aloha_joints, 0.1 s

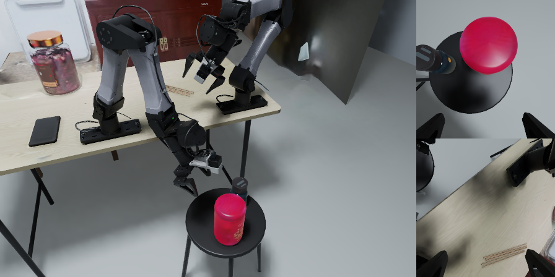R joints 115 45 44 -61 22 -37, -29 -55 154, 15 54 -83, 50 68 53, 92. L joints -139 114 34 20 -1 -3, -256 13 -80, -36 -35 -87, -69 72 0, 92. Camera -816 203 565, 74 -28 -62, -35 -94 0
[-2.421, 1.989, 0.597, 0.352, -0.023, -0.048, 1.00, 2.010, 0.794, 0.760, -1.058, 0.382, -0.643, 1.00]

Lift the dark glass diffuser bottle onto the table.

[-2.431, 2.053, 0.646, 0.393, -0.005, -0.029, 1.00, 2.103, 0.820, 0.718, -0.969, 0.427, -0.699, 1.00]
